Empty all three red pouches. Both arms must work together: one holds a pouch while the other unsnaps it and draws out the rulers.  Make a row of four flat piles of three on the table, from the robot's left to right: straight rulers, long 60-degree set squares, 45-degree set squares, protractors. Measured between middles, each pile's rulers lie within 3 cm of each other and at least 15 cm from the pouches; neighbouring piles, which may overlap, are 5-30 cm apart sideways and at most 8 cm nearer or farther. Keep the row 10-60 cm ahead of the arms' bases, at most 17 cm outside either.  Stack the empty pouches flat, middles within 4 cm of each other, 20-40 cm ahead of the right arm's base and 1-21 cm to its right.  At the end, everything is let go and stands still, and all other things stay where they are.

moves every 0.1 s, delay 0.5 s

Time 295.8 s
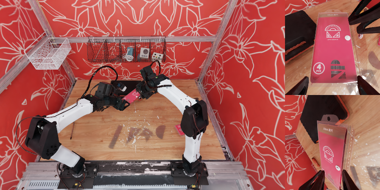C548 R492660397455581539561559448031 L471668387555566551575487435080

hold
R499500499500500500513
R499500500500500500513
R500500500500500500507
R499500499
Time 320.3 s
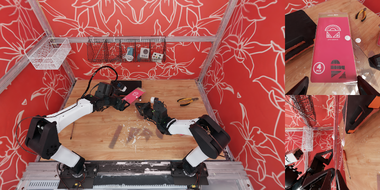C548 R489665379426514566511599491010 L471668387555566550575487435080

R497507499
R498506499
R499504500
hold
hold
hold
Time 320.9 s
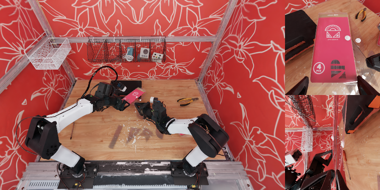C548 R488666380426515566512599491010 L471668387555566550575487435080

hold
hold
R500499500500500500495
R500499500500500500495
R499498501501500500495
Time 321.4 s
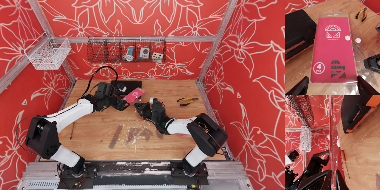C548 R487668380426516565512599489010 L471669386555567550575487435080

R499498501
R499498501
R499498501
R501498500
R502498499501500500507
R506497496
R511496493
R515496491
R518495487
R517496490
